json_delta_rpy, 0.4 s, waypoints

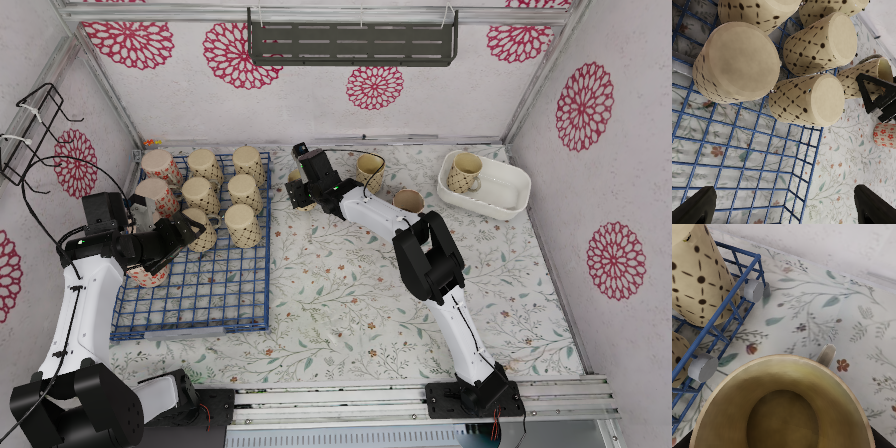R 525 63 89, 65 38 -65, 48 -88 -4, 76. L 308 303 185, 54 -36 -76, 30 -76 58, 90. Camera -104 0 913, 52 -2 -85, -3 -100 1

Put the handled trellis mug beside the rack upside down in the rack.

{"right": {"position": {"x": -21.0, "y": -12.2, "z": 79.3}, "rotation": {"roll": 11.4, "pitch": -1.8, "yaw": -3.4}, "grip": 0.38}, "left": {"position": {"x": 6.3, "y": -23.0, "z": 15.5}, "rotation": {"roll": -6.5, "pitch": -3.7, "yaw": -1.1}, "grip": 1.00}}
